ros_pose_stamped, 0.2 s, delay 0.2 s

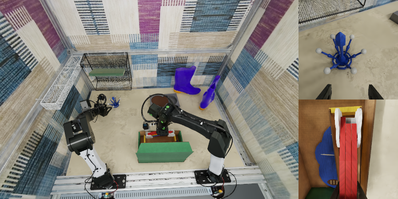R 234 -12 125, -1 10 -99, 100 -5 -2, 17. L 483 367 88, 71 -47 -52, -53 -85 5, 51. Camera -104 67 878, 63 -2 -77, -4 -100 -1
right_pose: {position: {x: 0.2343, y: -0.0123, z: 0.1254}, orientation: {x: -0.723, y: -0.689, z: -0.030, w: 0.040}}
right_gripper: {position: 0.0172}
left_pose: {position: {x: 0.4834, y: 0.3675, z: 0.0882}, orientation: {x: 0.842, y: -0.228, z: 0.464, w: 0.153}}
left_gripper: {position: 0.0505}

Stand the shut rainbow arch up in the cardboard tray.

right_pose: {position: {x: 0.2299, y: -0.0228, z: 0.1176}, orientation: {x: -0.713, y: -0.701, z: -0.026, w: 0.021}}
right_gripper: {position: 0.0000}
left_pose: {position: {x: 0.4946, y: 0.3734, z: 0.1161}, orientation: {x: 0.823, y: -0.226, z: 0.501, w: 0.144}}
left_gripper: {position: 0.0501}
